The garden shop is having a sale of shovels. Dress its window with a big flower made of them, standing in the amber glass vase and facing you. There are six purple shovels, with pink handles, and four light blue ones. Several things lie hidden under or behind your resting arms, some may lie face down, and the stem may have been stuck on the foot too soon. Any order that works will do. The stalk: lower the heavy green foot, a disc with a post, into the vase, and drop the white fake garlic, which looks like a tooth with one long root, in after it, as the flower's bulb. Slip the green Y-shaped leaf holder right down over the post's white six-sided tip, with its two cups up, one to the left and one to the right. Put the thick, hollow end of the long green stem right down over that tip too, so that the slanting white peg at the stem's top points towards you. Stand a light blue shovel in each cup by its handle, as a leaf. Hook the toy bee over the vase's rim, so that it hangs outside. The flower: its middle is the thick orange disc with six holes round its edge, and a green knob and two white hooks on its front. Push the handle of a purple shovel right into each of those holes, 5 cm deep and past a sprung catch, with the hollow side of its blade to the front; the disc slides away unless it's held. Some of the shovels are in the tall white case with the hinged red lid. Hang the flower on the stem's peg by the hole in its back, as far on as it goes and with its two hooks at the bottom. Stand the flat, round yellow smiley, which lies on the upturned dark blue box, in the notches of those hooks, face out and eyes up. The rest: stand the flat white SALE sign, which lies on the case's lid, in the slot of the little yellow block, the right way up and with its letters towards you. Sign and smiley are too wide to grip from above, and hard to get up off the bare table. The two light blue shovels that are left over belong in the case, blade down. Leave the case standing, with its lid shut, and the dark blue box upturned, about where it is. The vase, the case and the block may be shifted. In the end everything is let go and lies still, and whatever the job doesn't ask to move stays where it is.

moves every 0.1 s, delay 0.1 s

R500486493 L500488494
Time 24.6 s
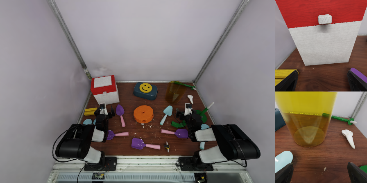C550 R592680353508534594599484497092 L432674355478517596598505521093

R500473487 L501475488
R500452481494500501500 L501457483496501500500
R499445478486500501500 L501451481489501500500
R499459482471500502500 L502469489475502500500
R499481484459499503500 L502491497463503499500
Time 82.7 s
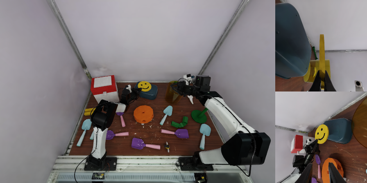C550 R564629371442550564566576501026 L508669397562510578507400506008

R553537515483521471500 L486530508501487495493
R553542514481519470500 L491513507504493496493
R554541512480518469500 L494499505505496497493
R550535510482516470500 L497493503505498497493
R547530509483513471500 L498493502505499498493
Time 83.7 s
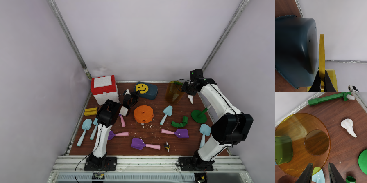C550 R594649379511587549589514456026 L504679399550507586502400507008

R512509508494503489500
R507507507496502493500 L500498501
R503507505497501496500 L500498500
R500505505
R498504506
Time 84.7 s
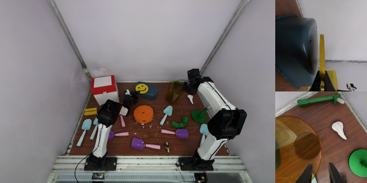C550 R597652381521588543588501453026 L504679399550507586502400507008

hold
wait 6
L500503501
L500505501
L500508501
L500509501
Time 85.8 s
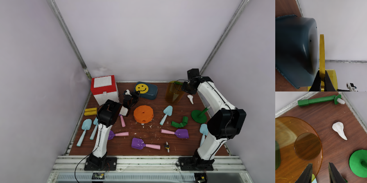C550 R597652382522588543588501453026 L504679399551507586502400507008

L500512501
L500513501
L500511501
L500508501
L500505501
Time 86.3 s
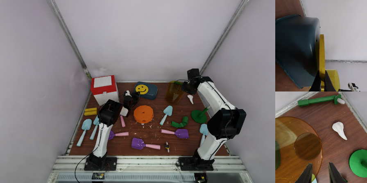C550 R597652382522588543588501453026 L504683399551508586502400508008

L500503501
L500503501
L500504501
L500503500
hold
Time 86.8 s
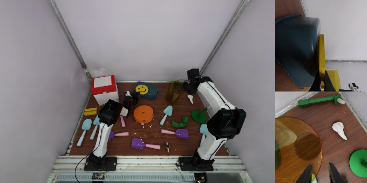C550 R597652382522588543588501453026 L504683399551507586502400507008

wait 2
L500502500
L500504500
L499503500499500500520
L500503500499500500520
L500503500499500500516
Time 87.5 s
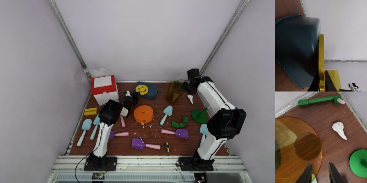C550 R597652382522588543588501453026 L504683399551506586502400506018

L499503500
L499503500
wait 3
L497501496
L494501491
L491501487
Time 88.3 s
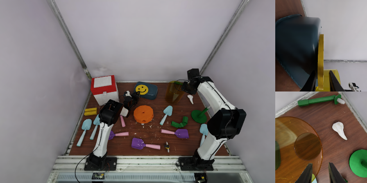C550 R597652382522588543588501453026 L504684399551507586502400507026

L489499484
L488491483
L489482483503499498500
L490475485504499498500
L493472490505500498500
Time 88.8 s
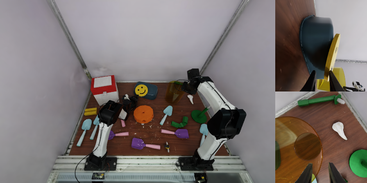C550 R597652382522588543588501453026 L500690392550513585504401512026

L494472493505500498500
L494476492505500498500
L493479490504500498500
L493480490504500498500
L493478491504499498500
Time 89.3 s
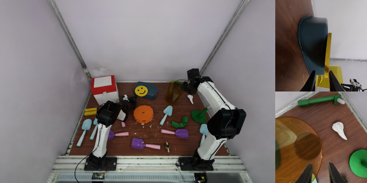C550 R597652382522588543588501453026 L499688389551511585503401511026

L494477492504499498500
L496478494504499498500
L497479497504500498500
L497481498504500498500
L497482498503499498500
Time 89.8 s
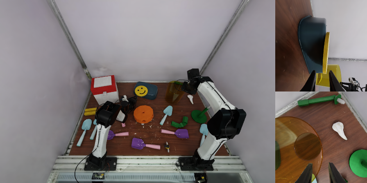C550 R597652382522588543588501453026 L497687388551510586503401510026

L498482498503499498500
L498484498503499499500
L499489499
L499497499
L499503499
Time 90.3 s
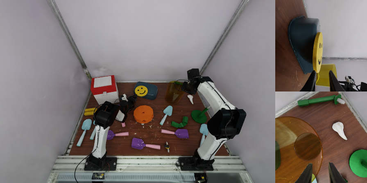C550 R597652382522588543588501453026 L497681387551507586502400507026

L500503500
L500502500
hold
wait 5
L500501500500500500480
L500501500499500500480
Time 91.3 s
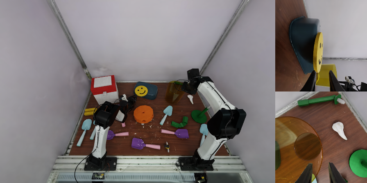C550 R597652382522588543588501453026 L497682387550507586502400507021

L500501500499500500490
hold
hold
hold
hold
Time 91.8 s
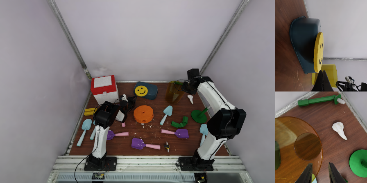C550 R597652382522588543588501453026 L497682387550507586502400507002

L502504502499500501500
L504507504497500502500
L506510506496500502500
L506511509496500503500
L508508510497501502500
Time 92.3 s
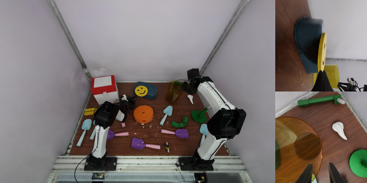C550 R597652382522588543588501453026 L497684387550511586503401510002

L509509510497501502500
L509509509
L510510509
L510511508
L509512508
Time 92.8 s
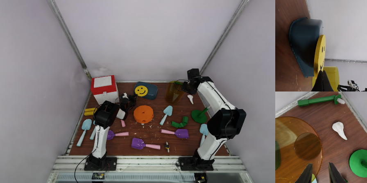C550 R597652382522588543588501453026 L499682391550512586504401512002

L509514508
L508515508498500502500
L507515506
L506515503
L505515502
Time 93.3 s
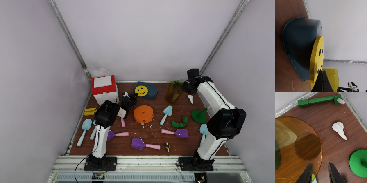C550 R597652382522588543588501453026 L500682394550512586504401511002

L505515501
L501514495
L498514490
L495512486
L496509488
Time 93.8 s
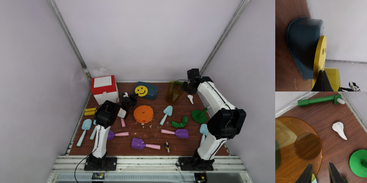C550 R597652382522588543588501453026 L500684393549514586504401514002

L496501490
L497494492503501500500
L496493491503501500500
L495490491504501499500
L495486492505501499500
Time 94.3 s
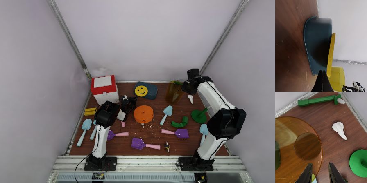C550 R597652382522588543588501453026 L498689388549519585506402518002

L496483492505501499500
L498482495505501499500
L499483498505501499500
L499485499505501499500
L499487499505501499500
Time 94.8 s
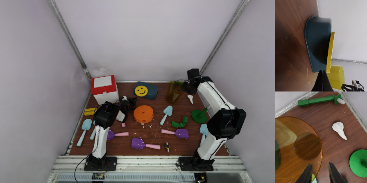C550 R597652382522588543588501453026 L497689386549518585506402518002

L499487499505501499500
L499488499504501499500
L499489499504501499500
L500491500503501500500
L500495500
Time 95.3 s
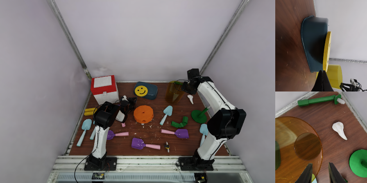C550 R597652382522588543588501453026 L497686386550515586505401515002

hold
hold
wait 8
L502502505
L505503510
L508503514
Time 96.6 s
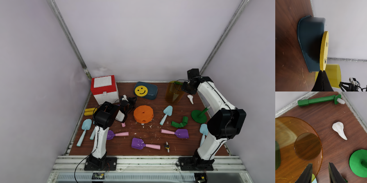C550 R597652382522588543588501453026 L497685386550514585505401513002

L510504517
L508511512
L507518509496500501500
L506521508495500502500
L506519508496500501500
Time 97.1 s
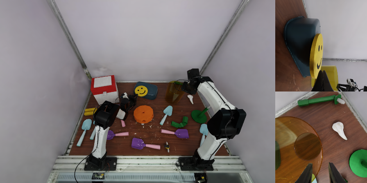C550 R597652382522588543588501453026 L499681391550510586504401510002

L506516508496500501500
L507516508496500501500
L507516509496500501500
L508516510496499501500
L506518507496499501500
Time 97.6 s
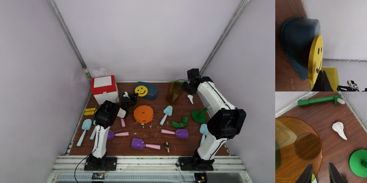C550 R597652382522588543588501453026 L500681393550510586504401510002

L505518505496500501500
L505519502496500501500
L505518502496500501500
L505517503496500501500
L505517503496500501500
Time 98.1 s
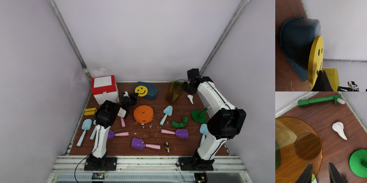C550 R597652382522588543588501453026 L500681394550511586504401510002

L504515501497500501500
L503509500
L502503500
hold
L499498501
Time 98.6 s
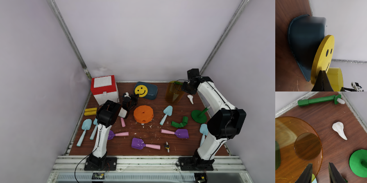C550 R597652382522588543588501453026 L502686395551514585506401513002

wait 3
L500497500
L500494500
L500492500
L500490500
L500487500
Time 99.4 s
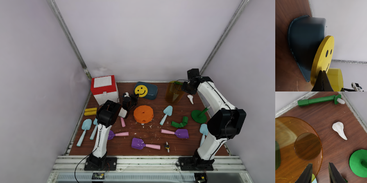C550 R597652382522588543588501453026 L502686395550514585506401513002

L500483500
L497480495
L495477491504500498500
L491477485506500497500
L489479482507500496500
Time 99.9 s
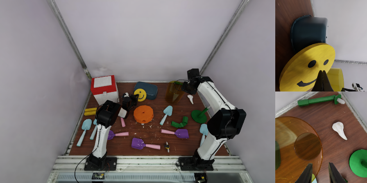C550 R597652382522588543588501453026 L501686393550516585506401515002

L491480486507500496500
L491477489507500496534
L492475491508500495534
L492477489508500496518
L494478492507501496500
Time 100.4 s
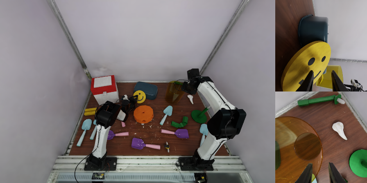C550 R597652382522588543588501453026 L499687388550514585505401513035

L495480494507501497500
L495484496506501497500
L495489496505500498500
L494495495503500498500
L495497496
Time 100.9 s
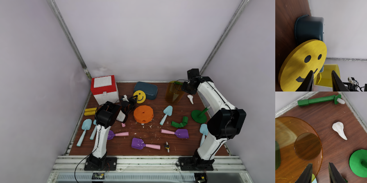C550 R597652382522588543588501453026 L498685387550509586503400509036

L495499496
L495500497
L495501496
L495501497
L496501497
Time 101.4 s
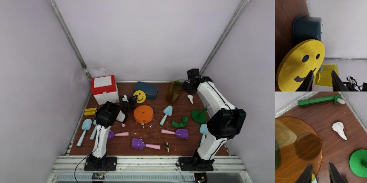C550 R597652382522588543588501453026 L498684387550508586502400508036

L498499499
hold
hold
hold
hold
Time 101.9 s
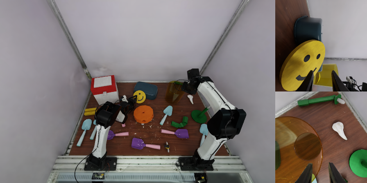C550 R597652382522588543588501453026 L497684386550507586502400508036

hold
L500493499498499500540
L500487499496499500540
L500480498494498500539
L501471498494497500519
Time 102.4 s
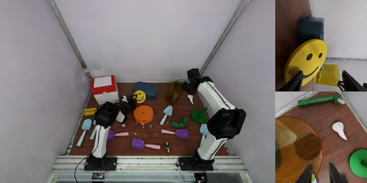C550 R597652382522588543588501453026 L497685385550510586502401511079

L500469497493496500510
L498475496492495500500
L498483493490495501500
L498486491489495502500
L495486489488495502500
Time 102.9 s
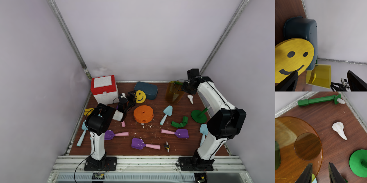C550 R597652382522588543588501453026 L496673385547514587500401516092

L493483488488494502500
L485478482486492503500
L479474476483490504500
L464471467479487505500
L451472461476484507500
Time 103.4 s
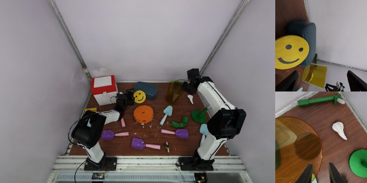C550 R597652382522588543588501453026 L491661379541525588499404528092

L437481459473481509500
L427489460472478510500
L420494465472476511500
L417496466473476511500
L415496472474477510500
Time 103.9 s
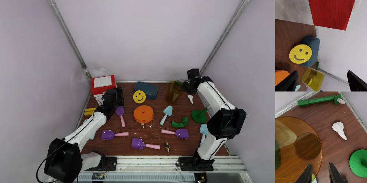C550 R597652382522588543588501453026 L468648366519547586495413549092

L414495476475477509500
L416495483478479508500
L418497489480481507500
L432505493482486506500
L447508495484490504500
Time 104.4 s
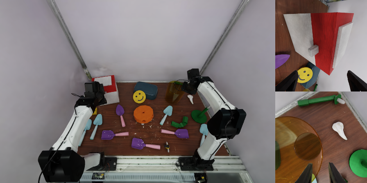C550 R597652382522588543588501453026 L432642364489565575481424563092

L473505493488496503500
L491501493493500502500
L500498493495502502500
L501497493497502502500
L501496494497502502500
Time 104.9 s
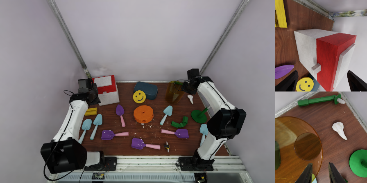C550 R597652382522588543588501453026 L422645363483572568478431568092

L500495495498501502500
L500495496
L500496497
L500498498
L500497499
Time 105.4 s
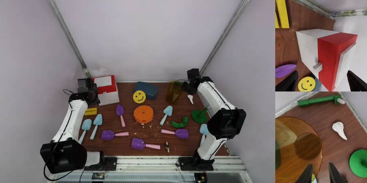C550 R597652382522588543588501453026 L423644362484573566479432570092

L499497500
L498497500
L498498500
L499498500
L500498500
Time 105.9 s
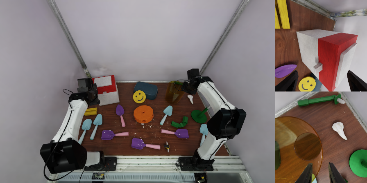C550 R597652382522588543588501453026 L422644362483574566480432571092

L500498500
L500498500
hold
hold
hold
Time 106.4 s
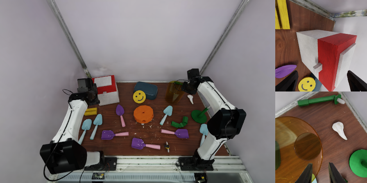C550 R597652382522588543588501453026 L422644362483573566480432570092

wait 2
L497503512
L495506521
L495506523
L496511525
L496512521
L495511520
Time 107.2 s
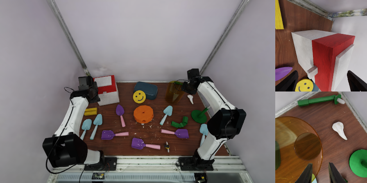C550 R597652382522588543588501453026 L421644368483573567480431570092

L495510518
L496510516
L497509513
L498511510
L498513507
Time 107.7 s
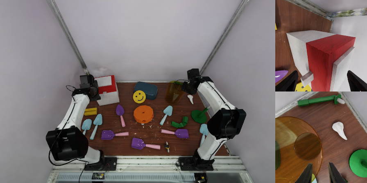C550 R597652382522588543588501453026 L420646372482572567480431569092

L498515506
L498518505
L498520503497501499500
L499521502496501499500
L499521501495501499500
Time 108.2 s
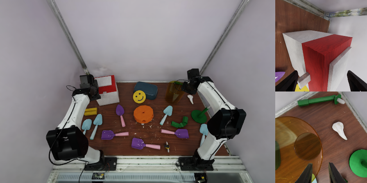C550 R597652382522588543588501453026 L420645374482570569480429567092

L500520501495501499500
L500520501495501499500
L500520501495501499500
L500517501496501499500
L500511500
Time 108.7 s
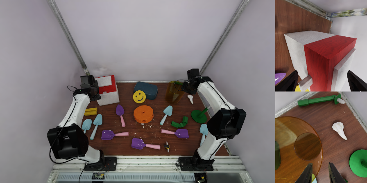C550 R597652381522588543588501453026 L420648374482571568480430569092

L501503500
L501502500
hold
hold
L501502499
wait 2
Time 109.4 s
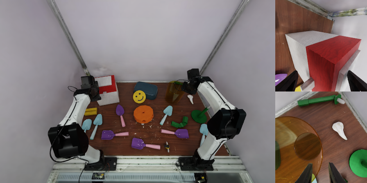C550 R597652381522588543588501453026 L420650374483573567480431570093

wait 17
L506501498
L512501498
L517501497
L521501497
L525500496
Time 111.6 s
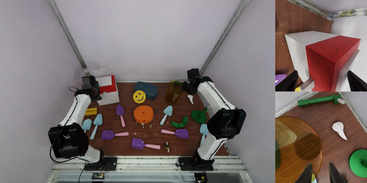C550 R597652381522588543588501453026 L421650374481572567480430569093

L524500496
L523499495
L523500495
L523500495
L523500495
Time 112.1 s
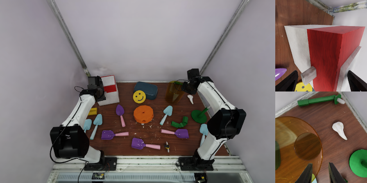C550 R597652381522588543588501453026 L429650374482572567481430569093

L517500495
L516500495
L515501495
L516501495
L513501495
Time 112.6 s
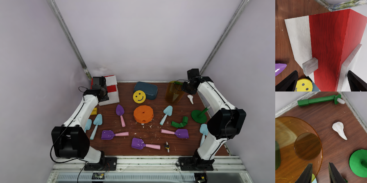C550 R597652381522588543588501453026 L434650374481572567480430569093

L513501495
L514501495
L516501495
L516501495
L513501496
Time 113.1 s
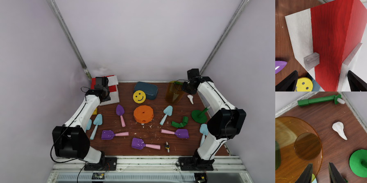C550 R597652381522588543588501453026 L437650374480571567480430568093

L510501496
L508501496
L507501496
L500500500500500500500
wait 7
L506500499
L512500499
L516501499
L516500499
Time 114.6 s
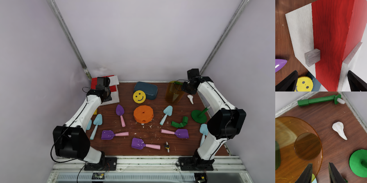C550 R597652381522588543588501453026 L440650373480571567480430568093

L513500499
L508500499
L508500500
L509500500
L512500500
